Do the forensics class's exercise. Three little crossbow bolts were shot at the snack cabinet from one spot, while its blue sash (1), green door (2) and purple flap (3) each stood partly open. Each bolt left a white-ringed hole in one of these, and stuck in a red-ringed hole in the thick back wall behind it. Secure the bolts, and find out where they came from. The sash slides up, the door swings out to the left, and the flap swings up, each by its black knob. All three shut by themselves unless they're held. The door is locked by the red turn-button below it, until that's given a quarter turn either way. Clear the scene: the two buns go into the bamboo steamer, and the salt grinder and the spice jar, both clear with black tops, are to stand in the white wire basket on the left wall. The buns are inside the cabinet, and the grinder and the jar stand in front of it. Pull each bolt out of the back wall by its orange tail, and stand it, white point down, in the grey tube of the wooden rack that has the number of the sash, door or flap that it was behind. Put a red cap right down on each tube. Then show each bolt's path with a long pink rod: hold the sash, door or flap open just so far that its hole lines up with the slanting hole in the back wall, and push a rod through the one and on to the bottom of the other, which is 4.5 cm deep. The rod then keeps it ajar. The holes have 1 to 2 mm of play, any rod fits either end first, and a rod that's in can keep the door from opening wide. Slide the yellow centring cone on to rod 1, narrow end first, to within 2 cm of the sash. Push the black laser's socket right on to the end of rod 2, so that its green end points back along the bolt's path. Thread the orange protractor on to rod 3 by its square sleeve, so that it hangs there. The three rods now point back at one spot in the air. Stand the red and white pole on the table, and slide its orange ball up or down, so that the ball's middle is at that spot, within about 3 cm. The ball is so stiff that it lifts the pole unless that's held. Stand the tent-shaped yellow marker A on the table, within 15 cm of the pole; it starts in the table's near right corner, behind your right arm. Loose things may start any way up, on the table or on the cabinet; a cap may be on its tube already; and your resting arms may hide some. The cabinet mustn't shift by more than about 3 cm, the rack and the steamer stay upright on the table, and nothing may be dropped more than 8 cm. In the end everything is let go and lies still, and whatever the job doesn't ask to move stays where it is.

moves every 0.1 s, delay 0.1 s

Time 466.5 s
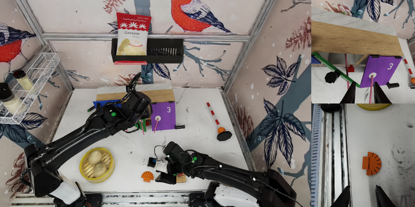C551 R505700304439579495511515598038 L487647366517562577595468504025

R489504507502506505500
R488504508503504505500
R488508506503502504500
R490508505503502503500
R490504505503501504500
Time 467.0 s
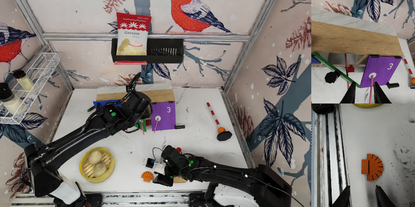C551 R502705304438579497517517597038 L487647366517562577595468504025

R491502506504501504500
R491503505504501504500
R492504504503501503500
R494502504503501503500
R495499505503501503500
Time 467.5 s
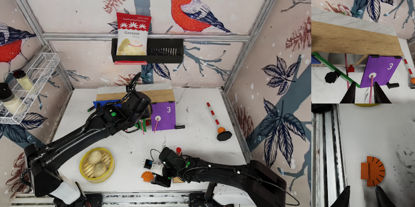C551 R500708304438578497517517597038 L487647366517562577595468504025

R496497505503501503500
R497498504503500503500
R498498503503500503500
R498498503503500503500
R499498503503500502500
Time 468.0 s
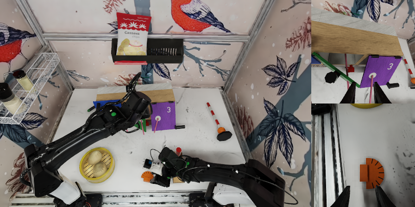C551 R499708304437578498518517597038 L487647366517562577595468504025

R498497503
R498497502
R499497501
hold
hold
